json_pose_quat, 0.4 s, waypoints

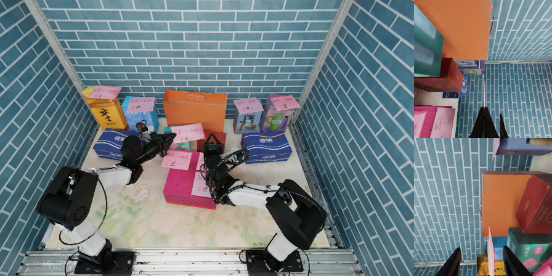R 387 -84 246, 100 1 -1, -1 -1 -100, 49. L 431 78 226, 67 -74 -1, 3 1 100, 1. Camera -121 -52 874, 64 -1 -77, -1 -100 1
{"right": {"position": [0.387, -0.084, 0.246], "rotation": [0.497, -0.506, 0.498, -0.499], "gripper": 0.049}, "left": {"position": [0.431, 0.078, 0.226], "rotation": [0.658, 0.661, 0.264, 0.246], "gripper": 0.001}}

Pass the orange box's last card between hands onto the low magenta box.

{"right": {"position": [0.445, -0.222, 0.255], "rotation": [0.475, -0.492, 0.520, -0.511]}, "left": {"position": [0.326, 0.117, 0.199], "rotation": [0.661, 0.712, 0.176, 0.154], "gripper": 0.000}}
